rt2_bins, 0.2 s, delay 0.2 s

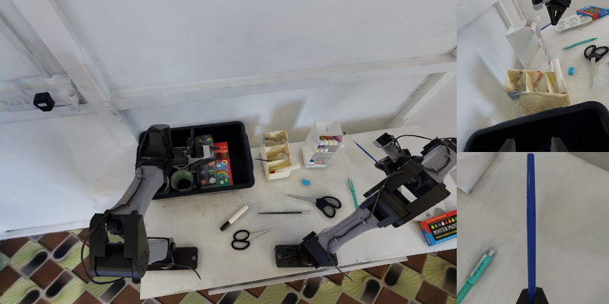R 283 -514 112, 45 24 -86, 55 -83 5, 5. L 287 56 214, 17 -96 -21, -92 -8 -39, 29. Camera -89 15 900, 49 0 -87, -2 -100 -2

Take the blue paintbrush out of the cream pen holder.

0 126 129 116 129 129 127 255 128 128 128 128 128 128 174
